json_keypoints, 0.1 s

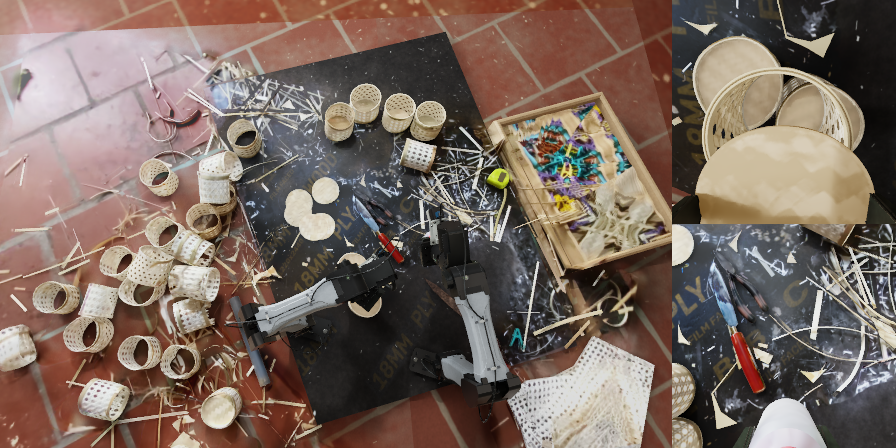R 305 -64 261, 49 27 -83, 48 -88 0, 32. L 136 89 227, 15 -5 -99, -39 -92 -1, 86. Camera -30 97 1423, 25 8 -96, 29 -96 0
{"right": {"points": [246.2, -96.2, 360.3, 292.0, -41.1, 260.6, 317.1, -86.7, 260.4]}, "left": {"points": [117.5, 95.6, 345.7, 115.4, 40.4, 226.6, 156.5, 138.5, 227.9]}}

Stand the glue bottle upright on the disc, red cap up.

{"right": {"points": [246.2, -96.3, 360.3, 294.7, -45.8, 260.6, 314.6, -82.0, 260.5]}, "left": {"points": [117.1, 97.9, 346.3, 117.5, 45.8, 227.3, 156.5, 137.4, 229.0]}}
